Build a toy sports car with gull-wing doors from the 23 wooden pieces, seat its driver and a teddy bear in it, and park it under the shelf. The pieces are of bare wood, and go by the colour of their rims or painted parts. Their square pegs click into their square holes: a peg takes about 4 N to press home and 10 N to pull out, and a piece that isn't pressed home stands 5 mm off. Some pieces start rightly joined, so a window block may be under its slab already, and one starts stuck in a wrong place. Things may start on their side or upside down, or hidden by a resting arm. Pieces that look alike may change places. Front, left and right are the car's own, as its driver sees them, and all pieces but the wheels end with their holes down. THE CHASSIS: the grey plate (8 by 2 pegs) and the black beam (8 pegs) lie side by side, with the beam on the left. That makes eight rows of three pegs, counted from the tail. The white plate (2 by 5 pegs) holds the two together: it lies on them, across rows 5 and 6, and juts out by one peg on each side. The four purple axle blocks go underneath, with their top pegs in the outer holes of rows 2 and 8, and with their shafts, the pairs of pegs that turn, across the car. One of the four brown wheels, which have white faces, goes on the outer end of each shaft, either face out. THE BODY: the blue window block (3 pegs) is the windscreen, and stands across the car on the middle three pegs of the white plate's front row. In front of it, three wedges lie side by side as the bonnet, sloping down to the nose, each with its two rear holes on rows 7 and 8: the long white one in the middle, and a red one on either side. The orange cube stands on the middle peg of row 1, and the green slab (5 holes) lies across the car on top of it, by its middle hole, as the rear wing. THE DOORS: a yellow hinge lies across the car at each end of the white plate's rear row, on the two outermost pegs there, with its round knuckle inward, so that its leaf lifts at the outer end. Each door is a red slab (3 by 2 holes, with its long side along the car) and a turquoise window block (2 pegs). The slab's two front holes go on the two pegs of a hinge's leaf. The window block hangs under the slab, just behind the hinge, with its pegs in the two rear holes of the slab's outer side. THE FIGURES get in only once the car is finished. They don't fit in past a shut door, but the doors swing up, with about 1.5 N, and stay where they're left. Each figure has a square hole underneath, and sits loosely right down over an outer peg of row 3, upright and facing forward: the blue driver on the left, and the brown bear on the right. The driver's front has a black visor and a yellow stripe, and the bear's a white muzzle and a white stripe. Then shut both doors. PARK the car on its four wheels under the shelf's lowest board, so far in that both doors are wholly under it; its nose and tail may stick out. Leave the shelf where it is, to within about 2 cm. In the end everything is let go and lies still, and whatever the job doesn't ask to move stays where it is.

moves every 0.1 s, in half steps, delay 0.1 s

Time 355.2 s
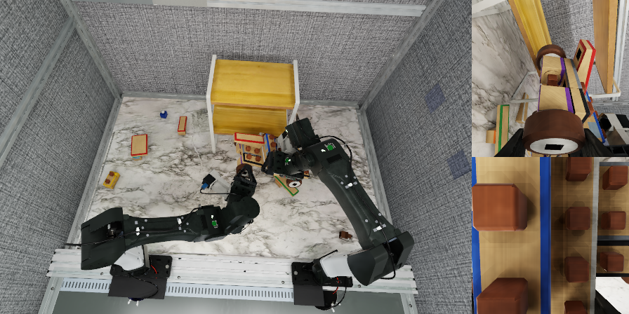C562 R533693338458588521590543499063 L513690338521521596526405515051

R490498398464472504490 L470498534506482502490
R490498396466472504490 L470498534506480502490
R490500396466474504490 L468498534504480502490
R492500422476480503490 L477498525502484502490
R495498448484486501490 L485496519502488500490
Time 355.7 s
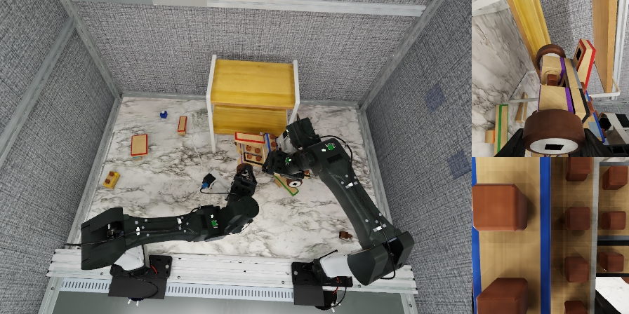C562 R533692338459588522590543498063 L513690339522520595526405514051

R499494478494494500490 L495494510502492498490
R504492508504502498490 L504492500502498498490
R504492506 L502492502
R504492504 L502494502
R504492504 L502494502
R504492502 L502494502
R502492502 L502494502
R502492502 L502494502
R504492502 L502494502
R504492502 L502494502
R502492502 L502494502
R502492502 L500494504
R504492502 L500494504
R504494502 L500494502
R502494502 L500494500
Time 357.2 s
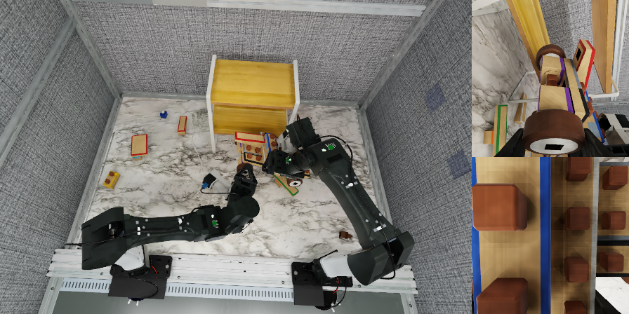C562 R533692339459588522590543499063 L513690339521520596525404514051

R502494502 L500494502
R502494502 L500496502
R502494502 L500496502
R502494502 L500496502
R502494502 L500494500
R504494502 L500494502
R504494502 L500496500
R502494502 L500496500
R502496500
R502496500
R502496500 L500498500500498500517
R502496500 L500498500500498500517
R502496500 L500498502500498500515
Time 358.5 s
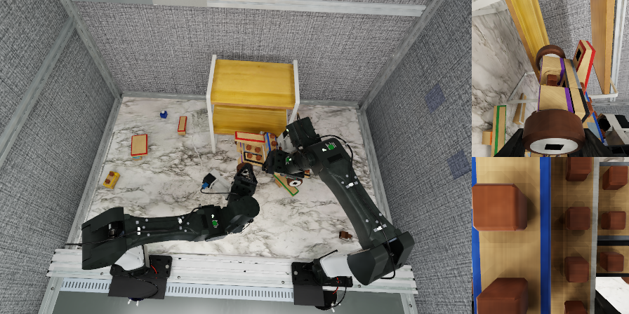C562 R533692339459588522591542498063 L513689339521519596525404514058

R502494500 L500506500
R500494500 L500510500
R500494500 L500508500
R500494500 L500508500
R500494500 L502508498
R500494500 L499508486
R500494500 L497506476
R500496500 L487500449496504504500
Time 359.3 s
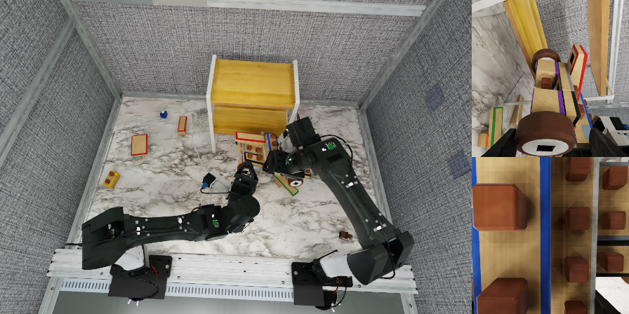C562 R534692339460589522591542498063 L513688339520518596524404513066

R498496500 L480494423494506506500
R492500498500500498490 L460460460483522525500
R486506495498502494490 L441432511472534546500
R467516482495504482490 L409428551468546568500
R450528473492506472490 L393450550465560586500
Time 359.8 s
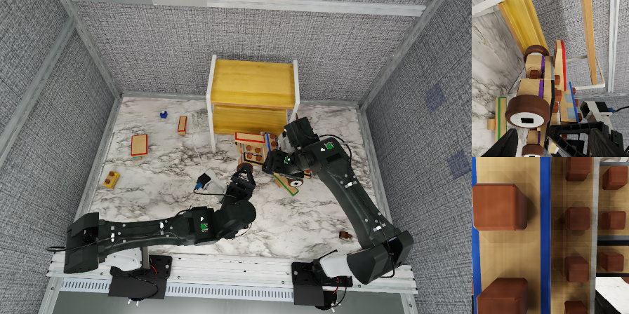C562 R533692338462590522592539498063 L509677335527524593531406516066

R438542459494510460490 L388532534464564610500
R435552452497516452490 L393592526463562624500
R447566449507520450490 L399640524463556630500
R459574452517522449490 L399650526465548626500
R476582457529524452490 L397644524462548614500
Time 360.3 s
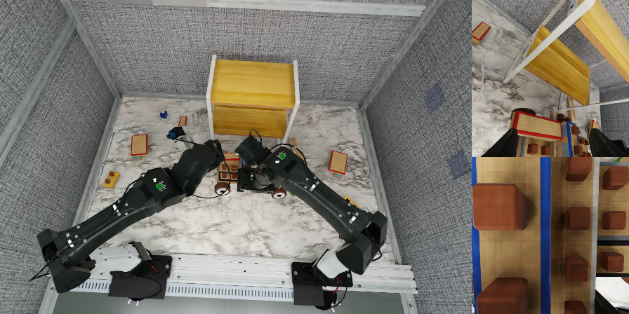C562 R514701326481597518598519501063 L484675350522553582580442516066

R486594461536522454490 L391642520456546605500
R488600465536520464490 L380642503445548589500
R484596469535516474490 L375642485434550576500
R496582492529516484490 L384630460427552552500
R507570510522514491490 L395620442422554530500
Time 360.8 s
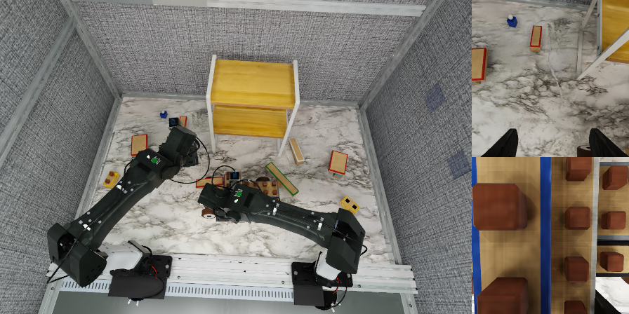C562 R503718312497596528600502502063 L459695358498577563600498505066

R519550523518514493490 L422600428427550512500
R530538526517512489490 L446584423432544498500
R535524524515512487490 L478564429447536491500
R539520522515510483490 L495548438459528488500
R545518520513510481490 L505532450471518490500
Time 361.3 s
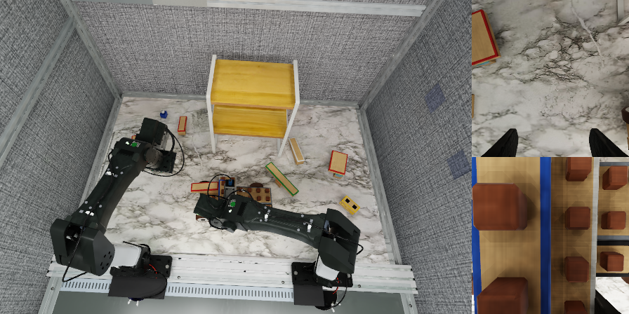C562 R498725312493595531600508500063 L442707353500594535599506484066

R549518519513508479490 L510526457478510493500
R551518519513508477490 L508524464482506493500
R551518517513508477490 L506522468484504495500
R551518517513508477490 L506522470484502495500
R551518517513508477490 L506522470484500495500
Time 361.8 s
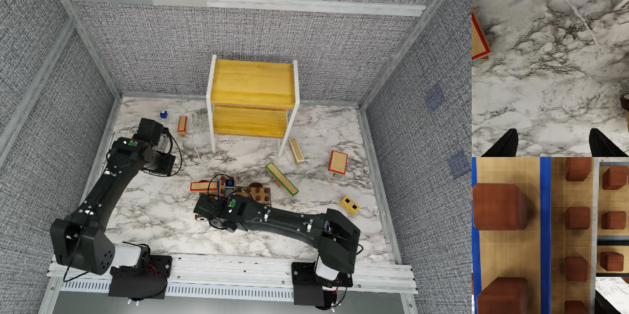C562 R498725312492595531600509499063 L442708351503595532598504478066

R551518517513508477490 L506522470484500495500
R551518517513508477490 L506522470484500495500
R551518517513508477490 L506522470484500495500
R545514518511508479490 L506522470484500495500
R535506516511506483490 L506522470484500495500
R523498515509504489490 L505520474486500495500
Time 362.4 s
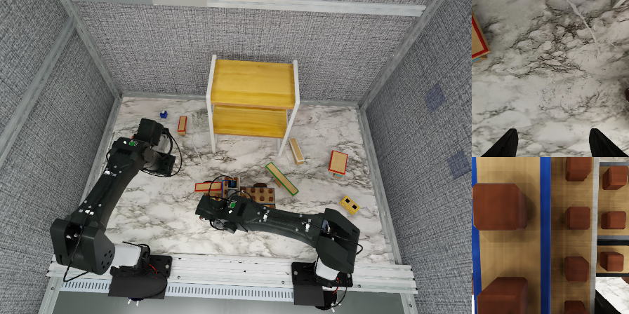C562 R501727313498594533600503498063 L443709350504595530597503478066

R517496511508502492490 L503516480490500497500
R517498509508502492490 L501508488494500498500
R517498509508502494490 L500504494
R517496509508502494490 L500504494
R515496509508502494490 L500504496
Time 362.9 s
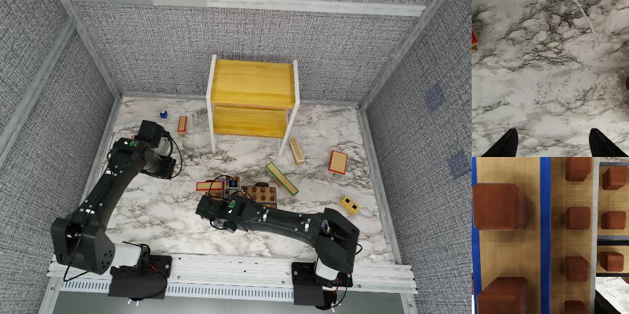C562 R502727313499594534600502497063 L443710348505597526597501477066

R513494509508502494490 L500504496
R513494509508502494490 L500504496
R513494509508502494490 L500504496
R513494509508502494490 L500504496
R513494509508502494490 L500504496
R510494507506502496490
R508496506
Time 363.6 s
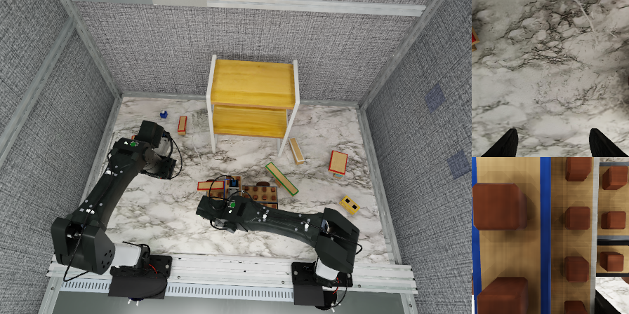C562 R503727314501594535600500497063 L443711347505597525597500477066

R504496504
R502496502
R502498502
R502504502
R502510502
R502514502
R502518502
R500520504
